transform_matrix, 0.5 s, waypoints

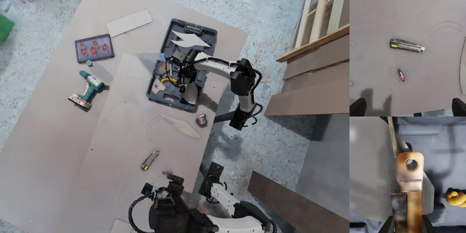R 410 -247 57, -1 13 -99, 99 15 1, 31. L 280 278 316, 47 0 -88, -1 -100 0, 94. Camera 337 56 938, 4 -8 -100, -90 -45 0
right matrix: -0.153 0.988 -0.008 0.410 0.980 0.153 0.128 -0.247 0.128 0.011 -0.992 0.057; gripper: 0.031
left matrix: 0.882 -0.007 0.470 0.280 -0.007 -1.000 -0.001 0.278 0.470 -0.002 -0.882 0.316; gripper: 0.094

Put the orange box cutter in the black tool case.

right matrix: -0.176 0.984 -0.013 0.408 0.971 0.176 0.163 -0.246 0.163 0.016 -0.987 0.048; gripper: 0.000
left matrix: 0.882 -0.007 0.471 0.280 -0.007 -1.000 -0.002 0.278 0.471 -0.002 -0.882 0.316
